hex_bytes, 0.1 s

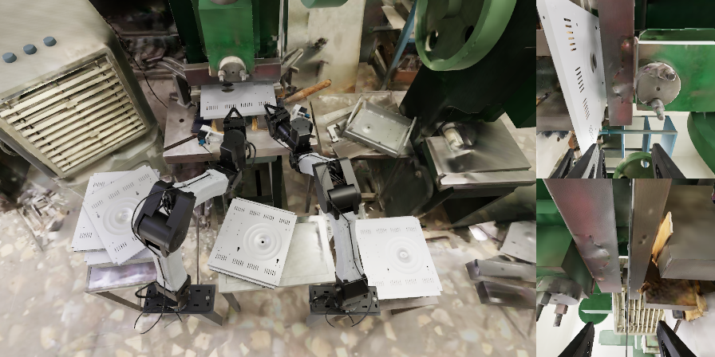R -1 794 740, -60 -2 80, 0 100 2, 56. L -106 720 653, -9 2 100, 1 -100 2, 47. Camera 966, 0 86 51, 100 0 0

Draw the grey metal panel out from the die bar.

8008008007F67FF7F96737FF8007FB8008008007F2
